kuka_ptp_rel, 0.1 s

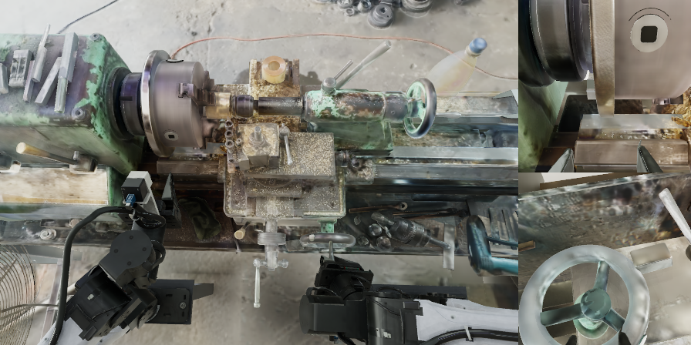R joints 88 72 42 -49 32 -89, 99 -94 1005, 54 14 -83, 4 98 19, 22. L joints -38 22 14 -9 -37 -10, 241 252 1103, 97 0 -23, 0 -100 1, 39. Camera 63 45 1709, 31 2 -95, 2 -100 -1

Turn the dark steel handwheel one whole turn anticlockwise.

R: PTP_REL {A1 0.07, A2 1.81, A3 0.18, A4 1.05, A5 -0.84, A6 0.20}
R: GRIP(21.7)
L: GRIP(40.1)
